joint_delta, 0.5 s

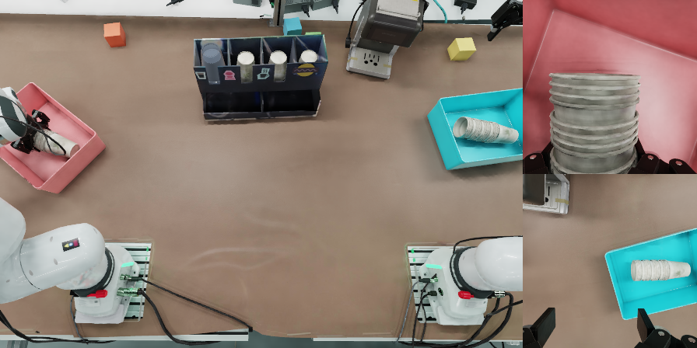R joints -2 -1 -2 -100 1 96 4, 542 -553 403, -7 3 -100, -14 -99 -2, 87. L joints 23 21 11 -138 -1 163 -40, 427 818 29, 4 11 -99, 95 -32 0, 74. Camera -34 79 1033, 32 -2 -95, 0 -100 2

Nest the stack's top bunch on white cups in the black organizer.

R500500500500500500500501 L499357510518505315507460
